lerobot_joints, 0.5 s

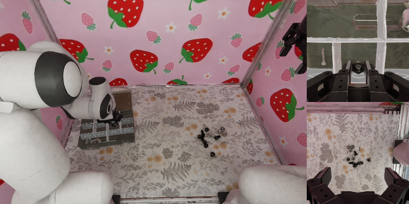R joints -4 -38 -6 -122 -4 84 35, 321 -385 519, 0 0 -100, -100 -1 0, 85. L joints 4 9 -6 -152 3 162 124, 418 286 55, 0 0 -100, -12 99 0, 19. Camera -114 53 866, 64 0 -77, -2 -100 -2
{"right_j1.pos": -4.0, "right_j2.pos": -38.4, "right_j3.pos": -6.2, "right_j4.pos": -122.1, "right_j5.pos": -4.0, "right_j6.pos": 83.9, "right_j7.pos": 35.0, "right_grip.pos": 100, "left_j1.pos": 4.4, "left_j2.pos": 9.5, "left_j3.pos": -6.2, "left_j4.pos": -152.4, "left_j5.pos": 2.6, "left_j6.pos": 161.6, "left_j7.pos": 123.7, "left_grip.pos": 23}

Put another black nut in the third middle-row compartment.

{"right_j1.pos": -4.0, "right_j2.pos": -38.4, "right_j3.pos": -6.2, "right_j4.pos": -122.1, "right_j5.pos": -4.0, "right_j6.pos": 83.9, "right_j7.pos": 35.0, "right_grip.pos": 100, "left_j1.pos": 4.3, "left_j2.pos": 9.5, "left_j3.pos": -6.0, "left_j4.pos": -152.3, "left_j5.pos": 2.9, "left_j6.pos": 161.6, "left_j7.pos": 123.5, "left_grip.pos": 40}
